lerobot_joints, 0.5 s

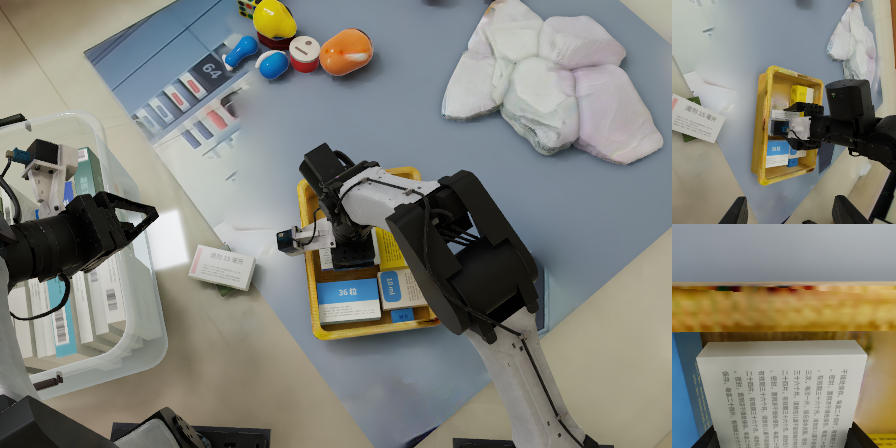R joints 36 142 88 -36 0 -64, 340 27 59, 0 1 -100, 98 18 0, 64. L joints 38 81 60 -63 46 13, 270 287 339, 50 -51 -70, 20 -72 67, 48. Camera 50 40 971, 34 1 -94, 4 -100 1
{"right_j1.pos": 36.4, "right_j2.pos": 142.1, "right_j3.pos": 88.5, "right_j4.pos": -36.2, "right_j5.pos": -0.4, "right_j6.pos": -64.1, "right_grip.pos": 67, "left_j1.pos": 38.3, "left_j2.pos": 81.0, "left_j3.pos": 59.9, "left_j4.pos": -63.2, "left_j5.pos": 45.5, "left_j6.pos": 12.6, "left_grip.pos": 50}

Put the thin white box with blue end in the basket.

{"right_j1.pos": 36.4, "right_j2.pos": 141.9, "right_j3.pos": 88.0, "right_j4.pos": -35.6, "right_j5.pos": -1.4, "right_j6.pos": -63.6, "right_grip.pos": 65, "left_j1.pos": 38.3, "left_j2.pos": 81.0, "left_j3.pos": 59.9, "left_j4.pos": -63.2, "left_j5.pos": 45.5, "left_j6.pos": 12.6, "left_grip.pos": 50}
